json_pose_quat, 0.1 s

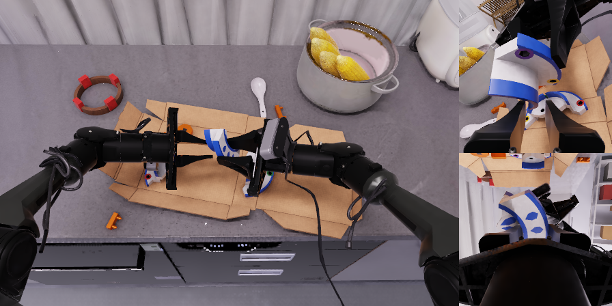R 319 -7 180, 26 94 -21, -96 27 0, 35. L 344 35 150, 12 -95 -30, -87 4 -49, 21. Camera -8 -2 711, 52 -2 -85, -3 -100 0
{"right": {"position": [0.319, -0.007, 0.180], "rotation": [0.501, -0.472, 0.620, 0.378], "gripper": 0.035}, "left": {"position": [0.344, 0.035, 0.150], "rotation": [0.260, 0.444, -0.672, 0.533], "gripper": 0.021}}

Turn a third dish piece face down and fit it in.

{"right": {"rotation": [0.501, -0.473, 0.619, 0.377], "gripper": 0.000}, "left": {"position": [0.349, 0.027, 0.143], "rotation": [0.254, 0.443, -0.675, 0.533], "gripper": 0.022}}
